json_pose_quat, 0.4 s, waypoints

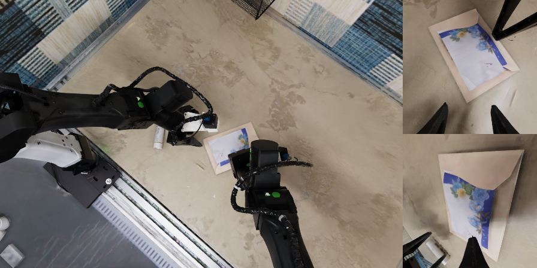R 282 -19 50, 25 46 -85, -42 -74 -53, 0. L 263 101 49, 26 -61 -75, -85 -51 12, 51. Camera 142 -2 771, 17 14 -98, 64 -77 1
{"right": {"position": [0.282, -0.019, 0.050], "rotation": [0.266, -0.930, 0.246, -0.064], "gripper": 0.000}, "left": {"position": [0.263, 0.101, 0.049], "rotation": [0.222, 0.824, -0.443, 0.275], "gripper": 0.051}}

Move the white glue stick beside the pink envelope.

{"right": {"position": [0.284, -0.018, 0.068], "rotation": [0.273, -0.927, 0.249, -0.069]}, "left": {"position": [0.253, 0.112, 0.075], "rotation": [0.178, 0.880, -0.296, 0.326], "gripper": 0.050}}
